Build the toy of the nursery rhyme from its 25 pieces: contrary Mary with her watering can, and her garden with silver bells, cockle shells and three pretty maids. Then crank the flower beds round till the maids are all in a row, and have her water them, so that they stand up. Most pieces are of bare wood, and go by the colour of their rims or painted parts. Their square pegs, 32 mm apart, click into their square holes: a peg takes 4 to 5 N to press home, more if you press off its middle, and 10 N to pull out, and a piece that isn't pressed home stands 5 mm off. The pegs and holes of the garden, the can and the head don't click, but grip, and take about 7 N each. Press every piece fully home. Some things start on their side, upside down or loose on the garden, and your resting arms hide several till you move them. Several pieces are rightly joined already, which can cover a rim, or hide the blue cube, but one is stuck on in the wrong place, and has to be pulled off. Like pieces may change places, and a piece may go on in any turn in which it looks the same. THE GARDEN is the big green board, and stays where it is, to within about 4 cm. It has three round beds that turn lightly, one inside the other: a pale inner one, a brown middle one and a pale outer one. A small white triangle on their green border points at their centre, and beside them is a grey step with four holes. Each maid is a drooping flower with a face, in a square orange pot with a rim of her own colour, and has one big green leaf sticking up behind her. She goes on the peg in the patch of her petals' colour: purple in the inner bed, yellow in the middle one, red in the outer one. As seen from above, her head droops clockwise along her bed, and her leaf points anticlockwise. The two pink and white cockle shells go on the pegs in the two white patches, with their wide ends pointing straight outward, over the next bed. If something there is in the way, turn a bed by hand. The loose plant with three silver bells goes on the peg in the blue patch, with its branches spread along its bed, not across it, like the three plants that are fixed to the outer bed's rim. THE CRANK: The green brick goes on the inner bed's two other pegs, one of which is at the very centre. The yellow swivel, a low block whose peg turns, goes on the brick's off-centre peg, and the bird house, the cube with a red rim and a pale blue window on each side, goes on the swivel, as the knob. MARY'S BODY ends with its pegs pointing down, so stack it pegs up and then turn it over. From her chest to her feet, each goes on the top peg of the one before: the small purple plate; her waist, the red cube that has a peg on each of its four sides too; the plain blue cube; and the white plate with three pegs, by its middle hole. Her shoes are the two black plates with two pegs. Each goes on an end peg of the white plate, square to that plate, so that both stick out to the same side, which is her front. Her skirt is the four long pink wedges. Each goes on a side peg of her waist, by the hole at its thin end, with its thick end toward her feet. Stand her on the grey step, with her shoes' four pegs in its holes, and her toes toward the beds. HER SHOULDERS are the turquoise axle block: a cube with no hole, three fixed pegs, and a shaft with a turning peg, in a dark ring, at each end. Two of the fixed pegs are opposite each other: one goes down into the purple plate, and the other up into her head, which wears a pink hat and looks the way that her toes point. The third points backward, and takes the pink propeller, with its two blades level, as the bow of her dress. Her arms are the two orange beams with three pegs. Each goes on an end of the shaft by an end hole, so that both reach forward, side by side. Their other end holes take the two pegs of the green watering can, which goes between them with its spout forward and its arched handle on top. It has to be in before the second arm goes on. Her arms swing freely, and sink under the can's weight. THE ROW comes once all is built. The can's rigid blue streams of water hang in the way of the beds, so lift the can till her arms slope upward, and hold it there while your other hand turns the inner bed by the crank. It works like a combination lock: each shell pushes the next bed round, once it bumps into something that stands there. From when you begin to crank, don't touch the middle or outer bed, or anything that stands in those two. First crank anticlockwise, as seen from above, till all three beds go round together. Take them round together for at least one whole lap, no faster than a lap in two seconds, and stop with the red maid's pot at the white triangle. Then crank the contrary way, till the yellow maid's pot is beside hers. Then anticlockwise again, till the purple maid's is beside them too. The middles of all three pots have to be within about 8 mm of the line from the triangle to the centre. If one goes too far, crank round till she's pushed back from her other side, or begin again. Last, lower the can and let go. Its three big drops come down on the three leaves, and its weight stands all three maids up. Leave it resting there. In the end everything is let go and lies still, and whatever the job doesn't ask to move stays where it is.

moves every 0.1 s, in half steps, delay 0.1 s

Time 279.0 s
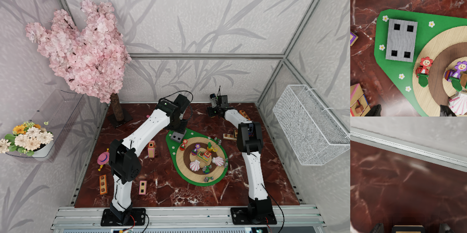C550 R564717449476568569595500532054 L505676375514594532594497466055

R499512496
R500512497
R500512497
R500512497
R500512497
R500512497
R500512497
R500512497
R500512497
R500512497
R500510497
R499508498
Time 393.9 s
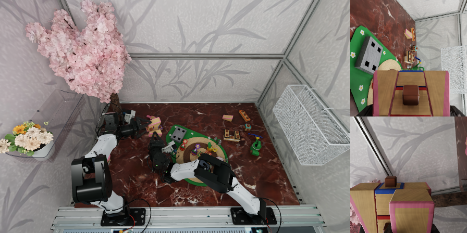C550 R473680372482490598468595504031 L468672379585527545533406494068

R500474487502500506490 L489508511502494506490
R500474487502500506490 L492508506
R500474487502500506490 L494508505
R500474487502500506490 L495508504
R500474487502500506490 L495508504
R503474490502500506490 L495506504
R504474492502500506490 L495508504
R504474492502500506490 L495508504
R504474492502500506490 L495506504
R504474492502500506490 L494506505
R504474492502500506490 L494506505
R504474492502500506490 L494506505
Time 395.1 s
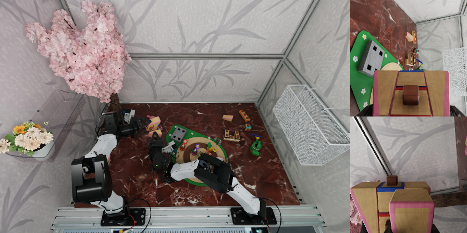C550 R473680372482490598468595504031 L468672380584527546534406494068

R504478492502500506490 L495506504
R502488493 L495506504
R502500496 L495506504
R503508498 L497506502
R502510499 L497506502
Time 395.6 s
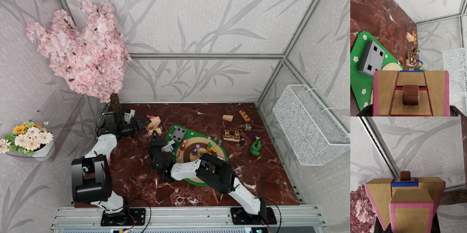C550 R473676372482488598465593505031 L467673380584528547535406493068

R503510500 L497506502
R502510499 L497506502
R503510498 L497506502
R506506501500504497490 L497506502
R510502503500506497490 L497504502
R510502503499506496490 L498504501
R507502502499504496490 L498504501
R504502505
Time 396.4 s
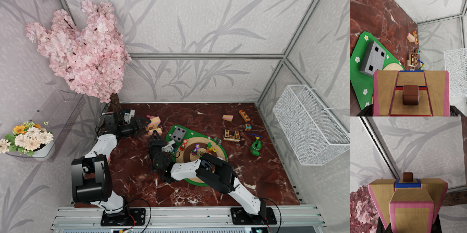C550 R474676372483488598465593506031 L467673380584528547535407494068

R502502506
R500502510
R500502513
R499500511
R497500510
R498502507
R499502508
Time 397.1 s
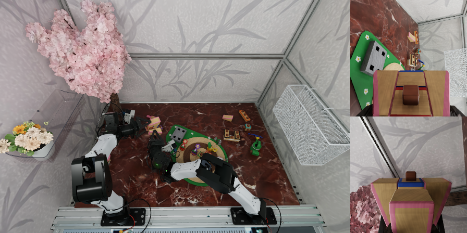C550 R474675372483488598465593506031 L467673380584529547535407494068

R499504508
R498502507
R498502507
R498502507
R499504511
R498504514
R498506514
R498510514
R500512513
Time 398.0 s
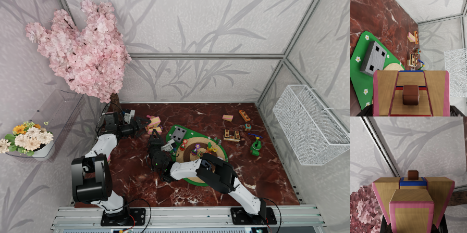C550 R473674372483488598465593506031 L467673380584529547535407494068

R499514511
R497514510
R497514510
R497514510
R499516508
R499516508
R499516508
R498516507
R497516505
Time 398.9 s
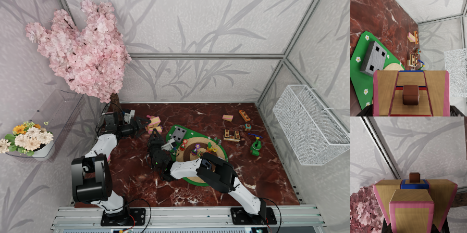C550 R473674373484488598465593506031 L467673380584529547535407494068

R497516505
R497516502
R497516502
R496522495
R499526488
R499526488
R500526490
R500526497
R499526498
R498524501
R495524504
R497524502
R494524499
R494524499
R494524499
R494524499
R494524499
R494522499
R496518498
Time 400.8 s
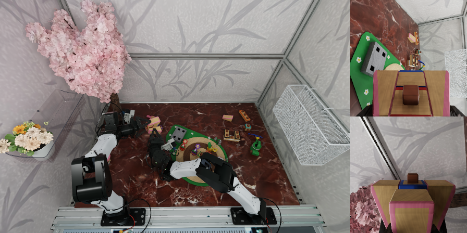C550 R473676374483488598466594506031 L467673380583529547535407494068

R499506498
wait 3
R502498493
R504500489500498503490
R505500491
R505502491
R503500495
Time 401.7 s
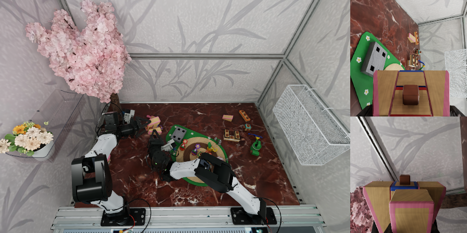C550 R473677374483488598467594505031 L467673380583529547535407494068

R503498498
R502498499
R500498503
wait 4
R503494490
R505492483
R507492487
R509492488
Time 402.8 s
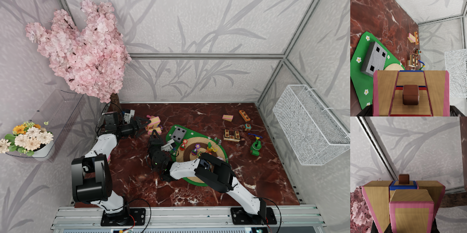C550 R473678374483489598466594505031 L467673380583529547535407494068

R507488492
R505484493
R505484496
R503484500
R503484500
R503482498
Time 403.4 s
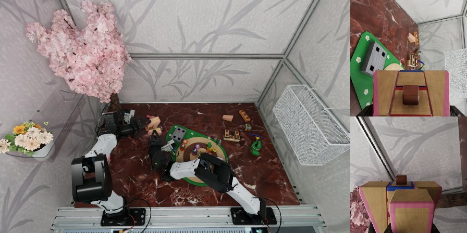C550 R473678374483489598467594505031 L467673380583529547535407494068

R503482498
R503480498
R504480499
R504480499
R504480499
R503480498
R505480493
R507482487
R507482487
R507482487
R508480491
R506480495
R504478499
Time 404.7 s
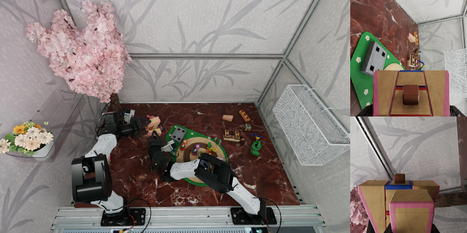C550 R473678373482489598467594504031 L467673380583529547535407494068

R502478503
R504478502
R504478502
R504478502
R504478502
R504478502
R504480502
R502482503
R501488502
R501494502
R501496502
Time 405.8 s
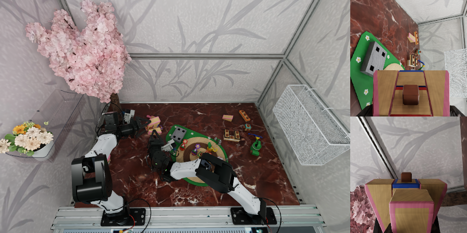C550 R473676373482489598466594505031 L467673380583529547535407494068

R501496502
R502492506501502502490
R501488512
R500488513
R499492511
R502498509
R501502507
R501502507
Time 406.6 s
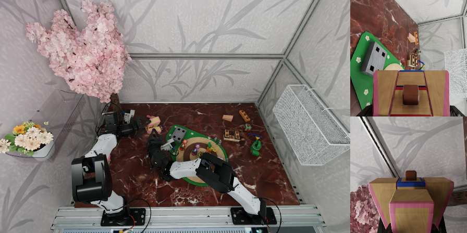C550 R472675373483488598465594505031 L467673380583529547535407494068

R501502507
R501502507
R502502509
R501502507
R502502506
R503502508
R502502509
R502502509
R502500509
R503502510
R503502510
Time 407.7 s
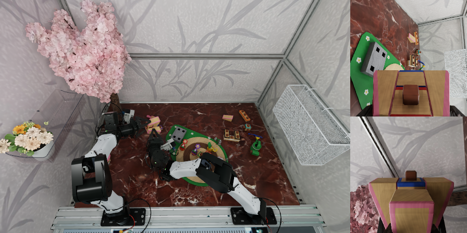C550 R472675374483488598466594505031 L467673380583529548535407494068

R503502510
R502502509
R503502510
R502502509
R503502508
R503502508
R502502509
R503502510
R503500510
R503502510
R503500510
R503502510
R503502510
R503502510
R503500510
R503500510
R503502510
R503500510
R508502494 L500502497
R511502479 L500506497
R515506473 L500506497
R518510471 L500504497
R514504476
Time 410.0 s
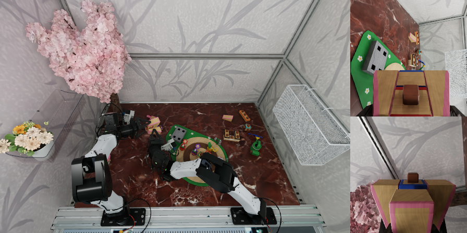C550 R474676373483488598466594505031 L467675379583529547535406497068

R510502480 L499494506
R505500481 L499492506
R504502482 L498492507506500501490
R504502482 L499492506
R504502482 L498492507506500501490
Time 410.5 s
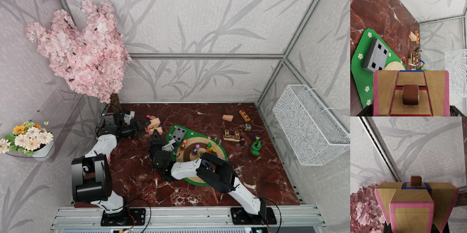C550 R474675373483488598465593506031 L467675379584530546535406497068

R504502482 L498492507506500501490
R504504482 L498492507506500501490
R504502482 L499492508507500502490
R502502483 L499492508508498501490
R500502484 L499492508508498501490
R500504484 L497490510508498501490
R500504484 L499486511510500503490
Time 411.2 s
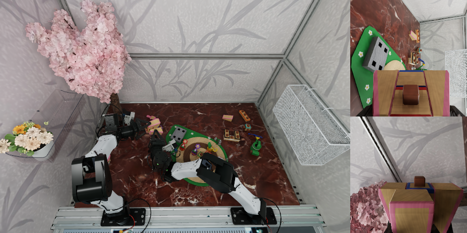C550 R475676372484488598465593506031 L467676379584530546534406499068

R500504487 L497486512510500503490
R501502492 L497486512510500503490
R502502493 L497486512510500503490
R501502494 L497486512510500503490
R499502493 L497484512511500501490
R499502493 L497484512510500503490
R501502494 L499486511510500503490
R501502494 L499486511510500503490
R499502493 L497486510510500503490
R499502493 L497486510510500503490
R501502494 L497486510510500503490
R499502493 L497486510510500503490
R499502493 L500480513512500503490
R499502493 L501472514517500502490
R501502494 L503476513515500503490
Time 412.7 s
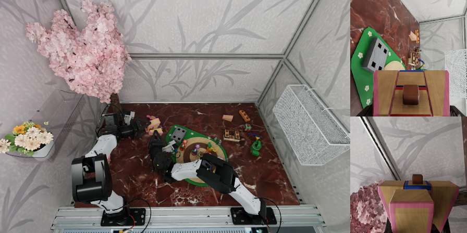C550 R475676371483488598465593506031 L467674380584529547535406496068

R501502494 L502482509511500501490
R499502493 L505486503507500502490
R499502493 L506488501
R501502494 L508490497
R501502494 L506490495
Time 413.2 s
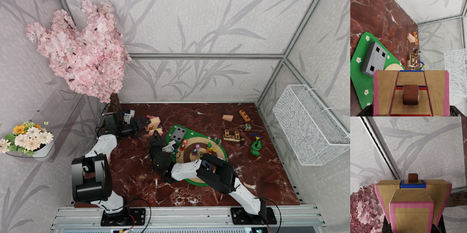C550 R475676371484488598465594506031 L467674380584528547535407494068

R501502494 L505490493
R501502494 L503490495
R501502494 L503490495
R501502494 L503490495
L503490495
L503490495
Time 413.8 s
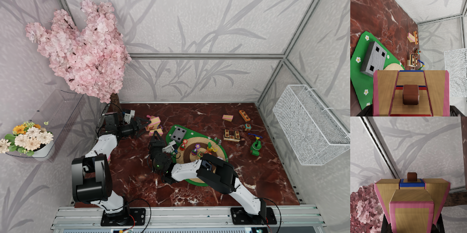C550 R475676371483488598466594506031 L467674380584528547535407493068

L503492495
L503498498
L500504500
L498508501
L498508501
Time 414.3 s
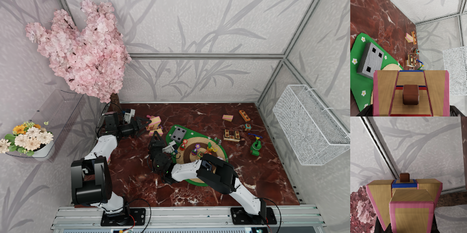C550 R475676371483488598466594506031 L468672379584527547535407490068

L498508501
L498508501
L498508501
L498508501
L498508501
L498506501
L498504501
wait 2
L499504498
L500506497
L499506496
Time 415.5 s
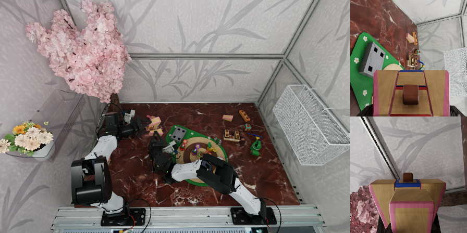C550 R475676371483488598466594506031 L468673379583528548536407492068

L499504496500500497490
hold
hold
L500494500
L500492500
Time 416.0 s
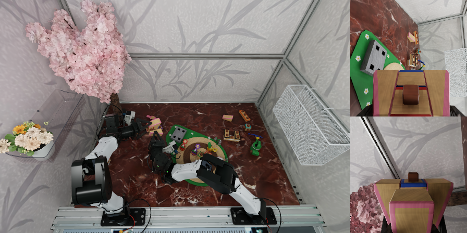C550 R475676371483488598466594506031 L468674379583527548535407493068

L499494498
L500496497
L500496497
L500496497
L499496498
L500496497
L500496497
L500496497
L500496497
L500496497
L499496498
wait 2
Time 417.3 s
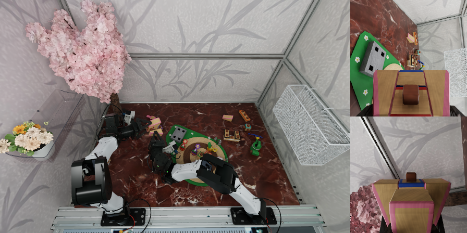C550 R475676371483488598466594506031 L468674379583527548535407492068

hold
L503498495
L504500492
L504500492
L503500490
L502500493
L502500496
hold
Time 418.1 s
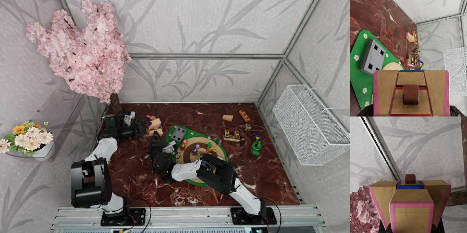C550 R475676371483488598466594506031 L468674377583527548535407492068

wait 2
L503502498
L505504493497500500490
L505504493
L507502492
L506500495
L505502496
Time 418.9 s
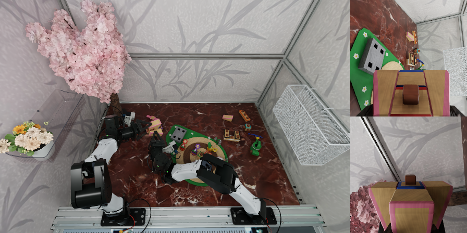C550 R475676370483488598465594506031 L469674376583527548534406492068

L504502499
L503502500
L503502500
L503502500
L503502500
hold
L503502500
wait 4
L502504496
L503504495
L504504492
L502504493
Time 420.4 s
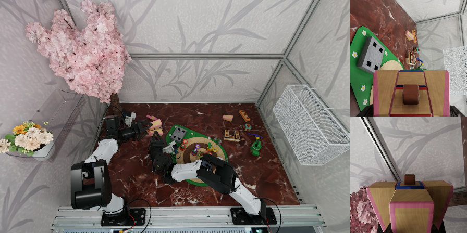C550 R475676370484488598465594506031 L470674376584527547534406493068

L502504496
L500502497
L500502497
hold
hold
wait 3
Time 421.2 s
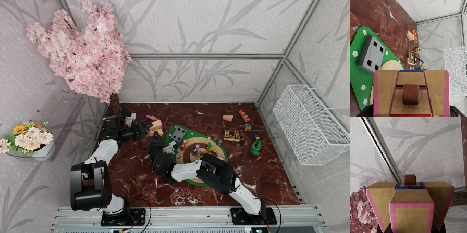C550 R475676370484488598465594506031 L469674376583527548535407493068

hold
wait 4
R501494504 L510508487495506497490
R503490508501500502490 L520512474489512493490
R504484512502500503490 L526514462483516488490
R504476515505498506490 L536516452478522484490
